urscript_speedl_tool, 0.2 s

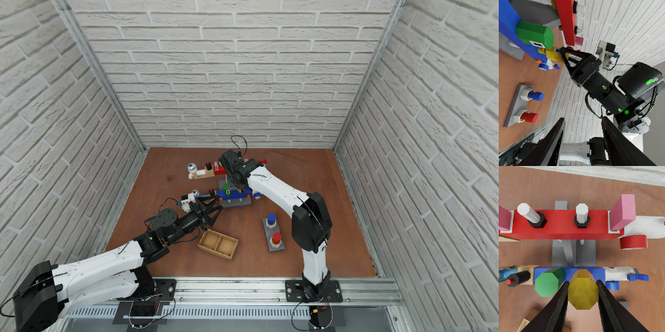R -41 719 515, -6 86 50, 99 -1 14, 36. L -114 649 371, 74 8 67, -9 -97 21, 48. Camera 889, 0 77 64, 100 0 0

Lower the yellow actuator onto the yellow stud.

speedl(in_tool([-0.005, -0.005, 0.003, 0.00, -0.03, -0.01]), a=5) # right
rq_move(255) # right
speedl(in_tool([0.000, 0.000, 0.000, 0.00, 0.00, 0.00]), a=5) # left
rq_move(112) # left
